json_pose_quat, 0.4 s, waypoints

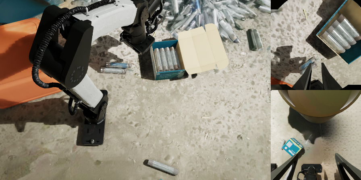R 277 -273 307, 44 0 -90, 1 -100 0, 94. L 147 465 96, 9 16 -98, 77 -64 -3, 25. Camera 145 1 750, -1 42 -91, 100 3 0
{"right": {"position": [0.277, -0.273, 0.307], "rotation": [0.000, 0.974, 0.007, 0.225], "gripper": 0.094}, "left": {"position": [0.147, 0.465, 0.096], "rotation": [0.054, -0.903, -0.419, -0.075], "gripper": 0.025}}

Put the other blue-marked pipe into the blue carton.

{"left": {"position": [0.096, 0.454, 0.079], "rotation": [0.011, -0.985, -0.134, -0.105], "gripper": 0.024}}
